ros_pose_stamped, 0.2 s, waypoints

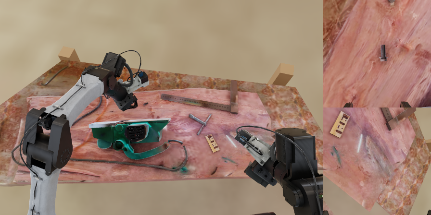R 198 -313 228, 59 -7 -80, 61 -61 51, 91. L 464 74 55, 14 -37 -92, -86 -51 7, 45. Camera -12 -30 893, 47 -1 -88, -3 -100 0
right_pose: {position: {x: 0.1982, y: -0.3127, z: 0.2283}, orientation: {x: 0.856, y: 0.411, z: 0.263, w: 0.169}}
right_gripper: {position: 0.0914}
left_pose: {position: {x: 0.4637, y: 0.0739, z: 0.0548}, orientation: {x: 0.854, y: -0.480, z: 0.156, w: 0.130}}
left_gripper: {position: 0.0451}

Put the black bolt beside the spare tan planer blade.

right_pose: {position: {x: 0.1963, y: -0.3168, z: 0.2225}, orientation: {x: 0.855, y: 0.422, z: 0.251, w: 0.165}}
right_gripper: {position: 0.0919}
left_pose: {position: {x: 0.4721, y: 0.0631, z: 0.0658}, orientation: {x: 0.824, y: -0.526, z: 0.176, w: 0.115}}
left_gripper: {position: 0.0463}
